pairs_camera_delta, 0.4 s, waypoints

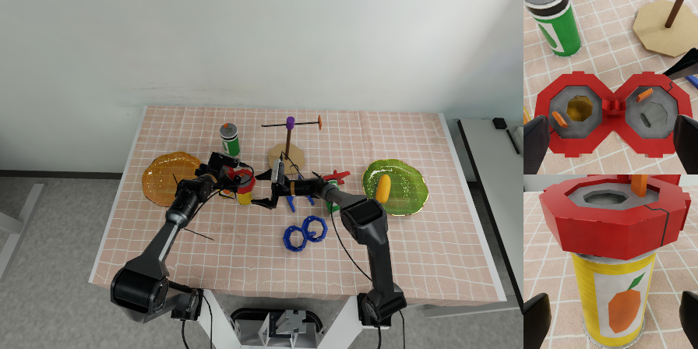R -18 55 1058, -93 6 37, 14 -87 48, 92. L -118 1 948, 26 -16 95, 92 33 -19, 88. Camera 1034, -1 -49 -87

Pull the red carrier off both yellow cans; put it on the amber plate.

R: rotation rx=+0.0 ry=+0.0 rz=-0.1 grip=+1 | L: position x=+0 y=+6 z=+4 rotation rx=-1.0 ry=-0.3 rz=+0.3 grip=+1
